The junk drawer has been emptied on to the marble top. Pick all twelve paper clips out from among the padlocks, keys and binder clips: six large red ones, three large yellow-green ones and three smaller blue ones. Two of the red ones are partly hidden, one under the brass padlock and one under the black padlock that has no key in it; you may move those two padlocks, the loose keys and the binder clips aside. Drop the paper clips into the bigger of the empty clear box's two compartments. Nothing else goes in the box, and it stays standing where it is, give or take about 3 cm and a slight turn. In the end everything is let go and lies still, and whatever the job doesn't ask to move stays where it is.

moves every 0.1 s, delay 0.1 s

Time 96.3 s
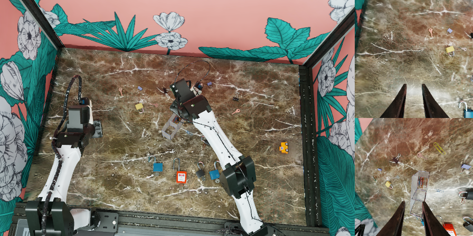C572 R504772346480593532582534454031 L421778331500588548600495508029

R533495468506493497500
R538521466501493494500
R538547464494494491500
R536559464491494490500
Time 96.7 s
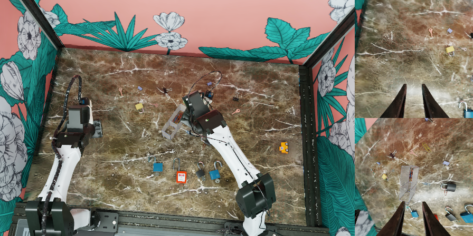C572 R518777329484595527587527458031 L421778331500588548600495508029

R529564470489495490500
R524565474488496491500
R518550480489497492500
R515544481487498492500
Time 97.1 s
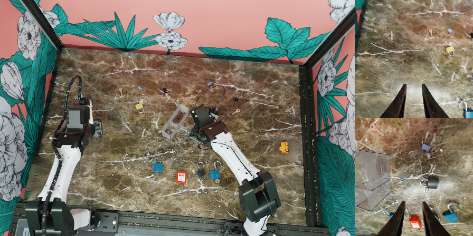C572 R524791321490598516590516459031 L421778331500588548600495508029

R512533485490499493500
R510525488492499495500
R509518490494499496500
R509517490494499496500
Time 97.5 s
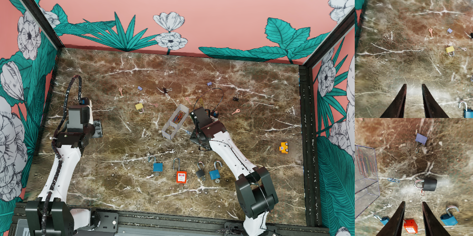C572 R525795320493599512591512459031 L421778331500588548600495508029

R509517490494500496500
R508517490494500496500
R507515491495500496500
R506511493497500497500
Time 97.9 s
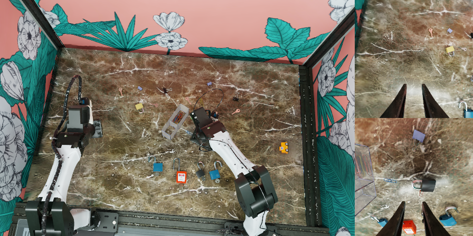C572 R526798318494599508591508459031 L421778331500588548600495508029

R504504497
hold
R500499502
R500499502
